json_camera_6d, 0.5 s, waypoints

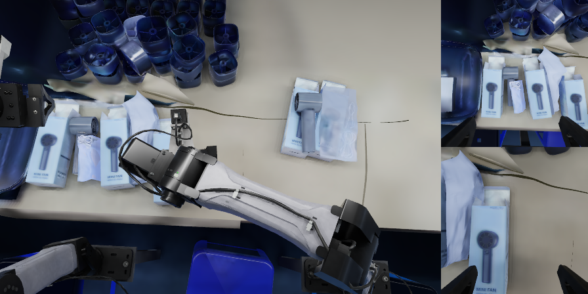R -79 23 687, -4 -20 98, 100 -7 3, 92. L -354 -78 545, 1 -17 98, 100 2 0, 92. Camera 802, 0 -31 -95
{"right": {"position": [-0.079, 0.023, 0.687], "rotation": [-0.064, -0.977, -0.202, 0.997, -0.072, 0.031], "gripper": 0.092}, "left": {"position": [-0.354, -0.078, 0.545], "rotation": [0.016, -0.985, -0.173, 1.000, 0.017, -0.005], "gripper": 0.092}}

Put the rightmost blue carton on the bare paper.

{"right": {"position": [-0.127, 0.033, 0.719], "rotation": [-0.062, -0.972, -0.228, 0.998, -0.066, 0.010], "gripper": 0.092}, "left": {"position": [-0.354, -0.078, 0.544], "rotation": [0.016, -0.985, -0.173, 1.000, 0.018, -0.005], "gripper": 0.092}}
